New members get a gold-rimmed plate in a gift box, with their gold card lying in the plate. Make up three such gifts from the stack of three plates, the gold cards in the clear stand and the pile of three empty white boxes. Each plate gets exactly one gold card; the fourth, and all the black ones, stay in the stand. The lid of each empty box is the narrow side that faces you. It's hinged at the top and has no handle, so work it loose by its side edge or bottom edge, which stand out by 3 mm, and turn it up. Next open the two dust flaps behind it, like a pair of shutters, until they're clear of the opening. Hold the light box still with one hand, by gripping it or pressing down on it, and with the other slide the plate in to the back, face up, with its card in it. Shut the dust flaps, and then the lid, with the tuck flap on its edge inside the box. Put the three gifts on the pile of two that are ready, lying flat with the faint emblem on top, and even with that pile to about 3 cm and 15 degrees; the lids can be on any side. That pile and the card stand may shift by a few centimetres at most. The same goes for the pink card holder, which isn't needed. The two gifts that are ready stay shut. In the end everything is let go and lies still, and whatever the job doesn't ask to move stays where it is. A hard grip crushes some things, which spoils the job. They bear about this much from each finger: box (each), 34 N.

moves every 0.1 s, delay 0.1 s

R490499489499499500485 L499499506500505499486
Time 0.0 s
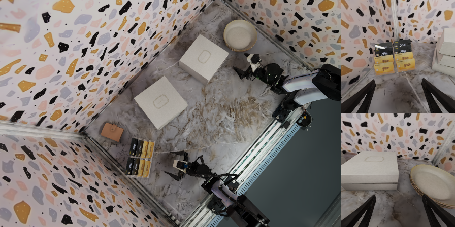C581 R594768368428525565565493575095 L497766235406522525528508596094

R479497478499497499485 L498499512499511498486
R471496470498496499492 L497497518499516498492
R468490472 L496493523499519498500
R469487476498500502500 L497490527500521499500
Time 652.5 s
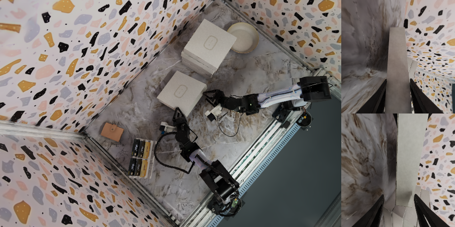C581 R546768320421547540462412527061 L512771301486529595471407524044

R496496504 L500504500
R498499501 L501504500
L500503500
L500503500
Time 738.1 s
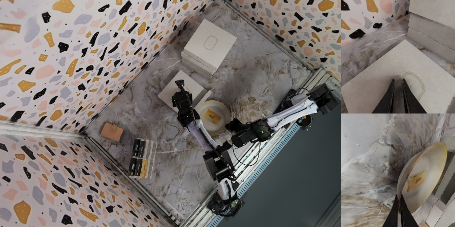C581 R576780281460588524427453550005 L514778330490565575599499514016

L493516492496496500500
L494516492496496499500
L495516492496497499500
L496515492496497499500
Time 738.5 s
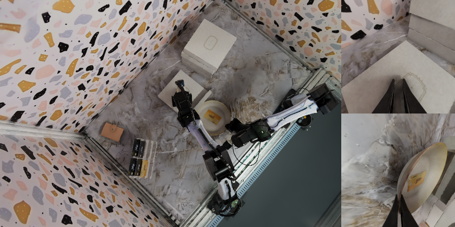C581 R576780281460588524427453550005 L513778330489563577599500515016

L498515492495498498500
L499515492495498498500
L499514492494498498500
L499514492495498498500
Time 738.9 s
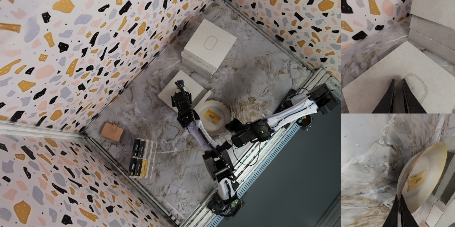C581 R576780281459588524427453550005 L513778330488563577599500515016

L499514492495498498500
L499514492495498498500
L499514492495498498500
L499514492495498498500
L499514492495498498500
L500514492495498498500
L500514492495498498500
R498499504 L499514492495498498500
R497499507499500499495 L500514492495498498500
R497499506 L500514492494499498500
R498499503 L500514492494499498500
R497498501 L500514492494499498500
R494499503 L500514492495499498500
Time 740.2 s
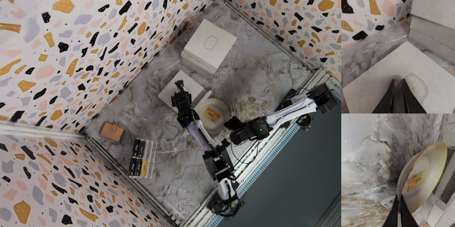C581 R574780283460589524428454552005 L513778330488563577599500515016

R491499506 L500514492494499498500
R490500508 L500514492494499498500
R490500507501498500495 L500514492495499498500
R491501505502497501495 L500514492495499498500
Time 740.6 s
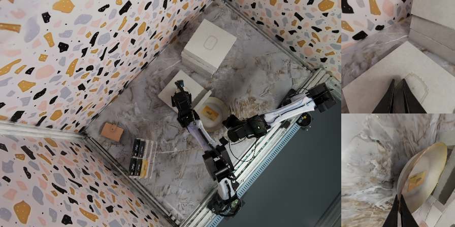C581 R571780286460589524428454552005 L513778330488563577599500515016

R490501505502497502495 L500514492494499498500
R489502506503497503495 L500514492494499498500
R487502508503498503495 L500514492494499498500
R487504510504498503495 L500514492494499498500
